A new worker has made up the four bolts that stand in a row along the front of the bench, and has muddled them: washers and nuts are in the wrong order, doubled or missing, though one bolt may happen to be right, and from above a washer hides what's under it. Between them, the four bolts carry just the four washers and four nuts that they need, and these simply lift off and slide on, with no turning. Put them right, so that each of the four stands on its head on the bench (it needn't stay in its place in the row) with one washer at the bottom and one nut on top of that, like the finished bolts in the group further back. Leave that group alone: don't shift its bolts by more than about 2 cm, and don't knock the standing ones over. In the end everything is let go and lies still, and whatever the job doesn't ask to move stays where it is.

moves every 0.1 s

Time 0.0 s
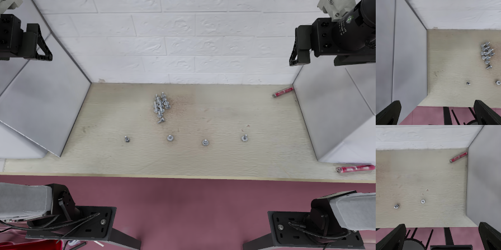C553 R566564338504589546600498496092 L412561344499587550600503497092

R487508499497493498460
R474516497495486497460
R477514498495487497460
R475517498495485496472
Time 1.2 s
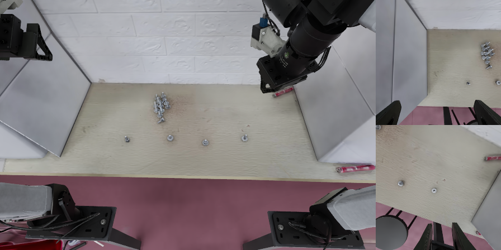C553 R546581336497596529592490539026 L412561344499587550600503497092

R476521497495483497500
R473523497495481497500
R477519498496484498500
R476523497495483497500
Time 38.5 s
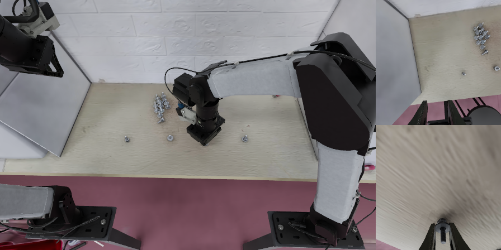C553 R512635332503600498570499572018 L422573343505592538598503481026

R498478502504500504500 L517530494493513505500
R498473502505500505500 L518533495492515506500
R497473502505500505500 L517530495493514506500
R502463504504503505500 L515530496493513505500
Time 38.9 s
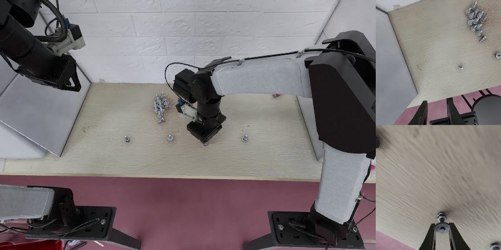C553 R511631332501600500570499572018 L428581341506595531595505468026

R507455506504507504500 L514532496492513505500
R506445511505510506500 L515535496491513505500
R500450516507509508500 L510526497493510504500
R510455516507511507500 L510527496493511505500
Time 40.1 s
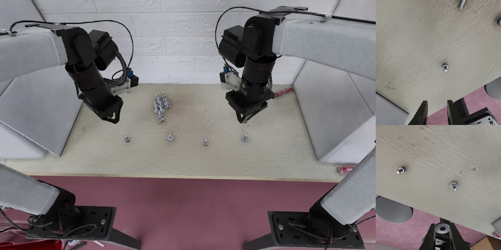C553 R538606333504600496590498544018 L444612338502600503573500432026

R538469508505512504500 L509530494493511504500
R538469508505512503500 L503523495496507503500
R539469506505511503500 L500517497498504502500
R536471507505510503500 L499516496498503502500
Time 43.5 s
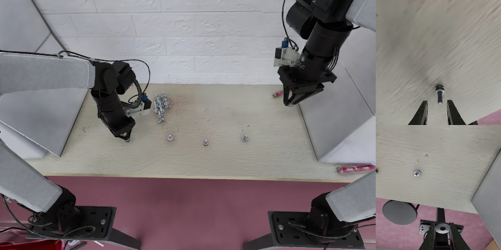C553 R564592335502600498598499519018 L446630337500600499567499426026

L503509499
L502509499
L501507500
L501507500499500500500
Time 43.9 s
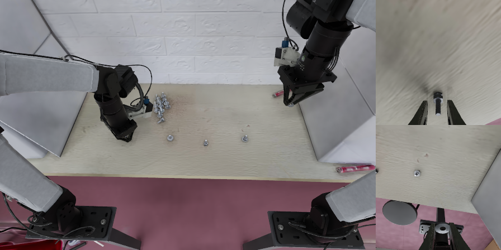C553 R564592335502600498598499519018 L447633337499600499566499425026

L501507501
L501505500
L500503499
hold
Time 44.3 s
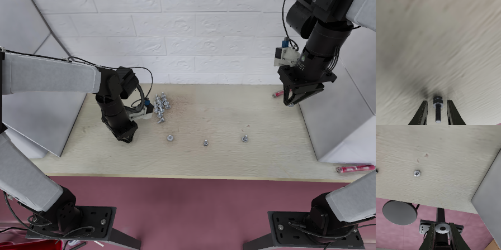C553 R564592335502600498598499519018 L447635337499600498566499425026

hold
hold
hold
L501500501500500500482
L501500500500500500482
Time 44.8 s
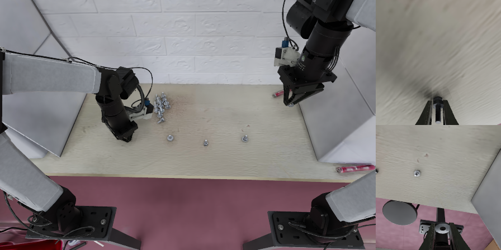C553 R564592335502600498598499519018 L447635337499600498566499425013

L501500501500500500493
L500500501
L500500501
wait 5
L500495501502500500500
L501491501503500499500
L501487501504500499500
L501483501505500498500
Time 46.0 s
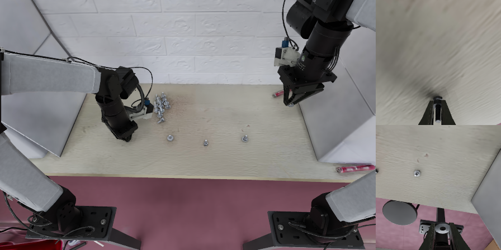C553 R564592335502600498598499519018 L447634337500600499566500425011

L501476501506500497500
L500471500507500497500
L517461502506501497500
L535453504506502498500
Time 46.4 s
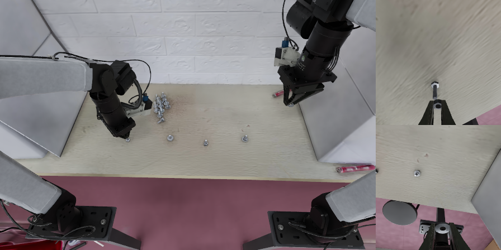C553 R564592335502600498598499519018 L449627335500600502564501423011

L547459507505502498500
L548470505504499498500
L541484499501497500500
L540491496499496501500
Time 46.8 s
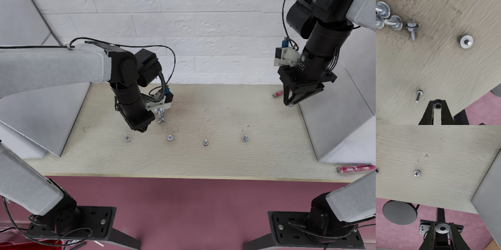C553 R564592335502600498598499519018 L465619335501600503559502419011

L541491497500496500500
L541491498500496500500
L542492497500496500500
L543494496500497500500
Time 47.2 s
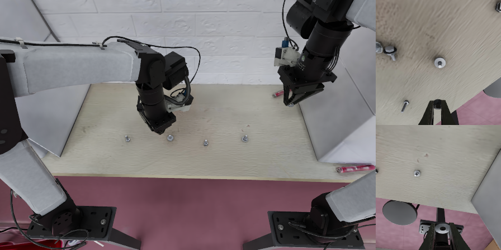C553 R564592335502600498598499519018 L479619333500600501557501418011

L542495496500497500500
L541498496499497500500
L542501496499497499500
L540502495499497499500
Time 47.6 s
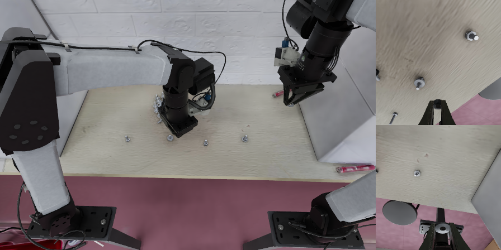C553 R564592335502600498598499519018 L491621331498600500556501417011

L528500496499497499500
L516502499500496498500
L508505502500496498500
L506510502500497498500
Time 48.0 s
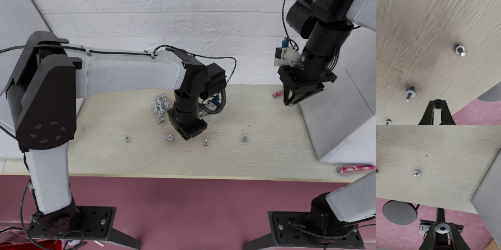C553 R564592335502600498598499519018 L497624330498600500556501417011

L504514500
L500514497499497500500
L498512496498497501500
L499510497498498501500
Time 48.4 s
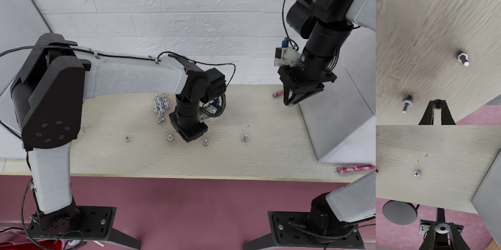C553 R564592335502600498598499519018 L498628331499600500557501418011

L500510497
L500511497
L499511497
L499509497
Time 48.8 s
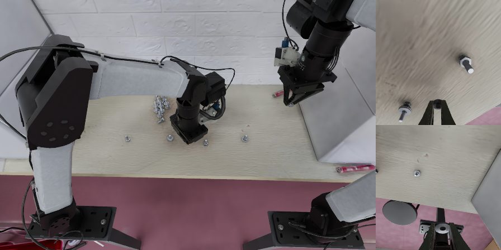C553 R564592335502600498598499519018 L498631331498600500557501418011

L499506497
L499503497
L500502497
L500501497
L500501497
L500501497
L500501497
L500501497
L500501497
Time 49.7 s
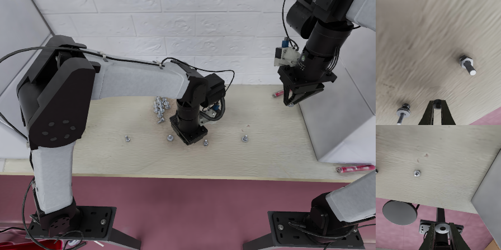C553 R564592335502600498598499519018 L498632331498600500557501418011

L500501497
L500501498
L500501498
hold
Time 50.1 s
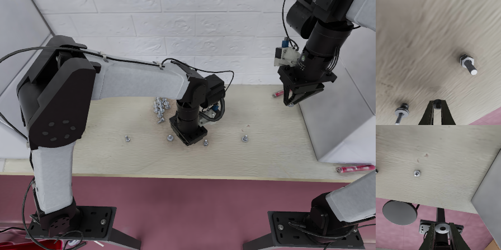C553 R564592335502600498598499519018 L497632330498600499558501418011

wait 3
L501502500
L501505500
L500508500
L499510499
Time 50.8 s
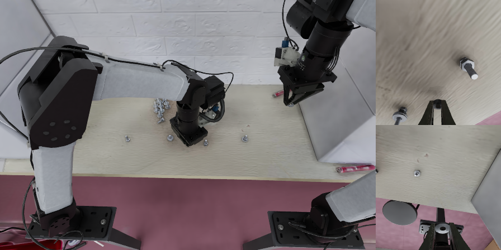C553 R564592335502600498598499519018 L498634330499600500558500418011

L499508499
L499504499
hold
hold
hold
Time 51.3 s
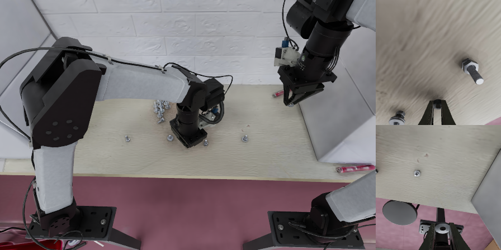C553 R564592335502600498598499519018 L497635330498600499558500418011

L500501500500500500515
L500501500500500500515
L500501500500500500509
hold
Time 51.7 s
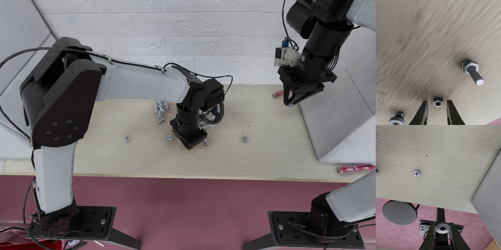C553 R564592335502600498598499519018 L497635330498600499558500418025

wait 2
L504490503502500498500
L508480505503500496500
L508476505503500496500
L508471506503500496500
L504458507503496496507
L501446508503493496507
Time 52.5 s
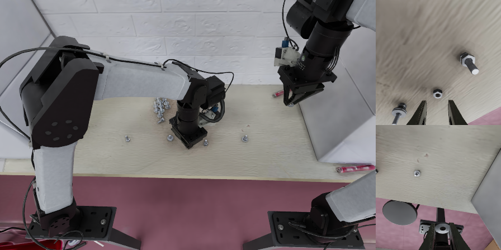C553 R564592335502600498598499519018 L496631329495600497559500419030

L490441513504491495500
L482442519505489494500
L470459522504489495500
L467475524504489496500
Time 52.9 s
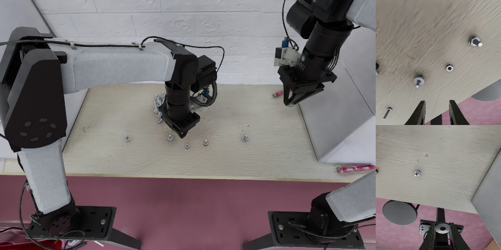C553 R564592335502600498598499519018 L490619333497600498567500425031

L468486518502492498500
L478498510501496499500
L490503507
L496506505503501498500
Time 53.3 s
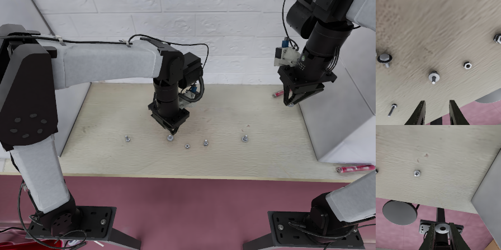C553 R564592335502600498598499519018 L484622335497600497571500430031

L497506505
L496504504
L496502505
L496503505
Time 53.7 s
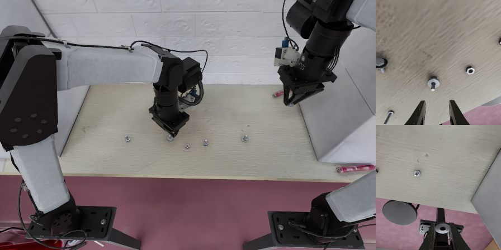C553 R564592335502600498598499519018 L484625335498600498571500430031

L496504504
L496505504
L496505504
L496505504
